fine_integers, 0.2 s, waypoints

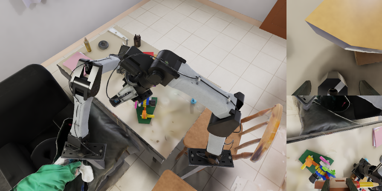R 153 76 310, 16 46 -87, 67 60 44, 23. L 509 138 26, 50 -7 -86, -13 -99 1, 66. Camera -189 0 857, 53 3 -85, 5 -100 -1
15283,7585,30978,-11457,-27845,-7804,2339,50922,13808,2636,29846,-1961,8078,6646

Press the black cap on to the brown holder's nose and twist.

15284,7585,30980,-11457,-27845,-7806,0,51032,14182,2547,29827,-1986,8041,6694
